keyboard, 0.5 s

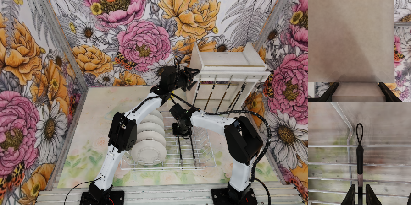R 136 826 454, -10 98 15, 100 9 1, 17. L 215 536 634, 89 1 46, 1 -100 1, 59. Camera 868, -1 76 65, 100 1 0

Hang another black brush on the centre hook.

R> r3 x17 L> x12
